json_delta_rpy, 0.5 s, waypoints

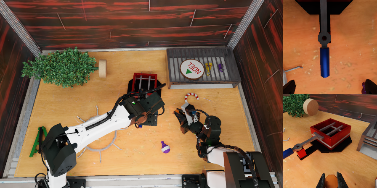R 300 -204 110, 75 61 -26, 63 -78 -1, 16. L 273 -42 123, 29 -7 -95, -12 -99 4, 91. Camera -20 -46 924, 46 0 -89, -2 -100 -2

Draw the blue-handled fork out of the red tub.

{"right": {"position": {"x": -0.2, "y": -0.4, "z": 0.0}, "rotation": {"roll": -0.5, "pitch": 0.3, "yaw": 0.3}, "grip": 0.00}, "left": {"position": {"x": -4.6, "y": 5.9, "z": -11.9}, "rotation": {"roll": 2.2, "pitch": 2.0, "yaw": 0.2}}}
